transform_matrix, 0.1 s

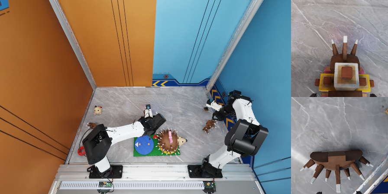R 311 -432 148, 19 8 -98, 62 -78 6, 35. L 310 42 146, 79 7 -61, 8 -100 0, 56. Camera -124 56 884, 65 0 -76, 0 -100 -1
right matrix: 0.759 0.621 0.193 0.311 0.618 -0.782 0.084 -0.432 0.203 0.056 -0.978 0.148; gripper: 0.035
left matrix: 0.610 0.080 0.788 0.310 0.046 -0.997 0.065 0.042 0.791 -0.004 -0.612 0.146; gripper: 0.056

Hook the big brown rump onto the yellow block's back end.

right matrix: 0.744 0.657 0.124 0.291 0.646 -0.754 0.118 -0.446 0.171 -0.008 -0.985 0.128
left matrix: 0.627 0.068 0.776 0.307 0.045 -0.998 0.051 0.040 0.778 0.003 -0.628 0.144
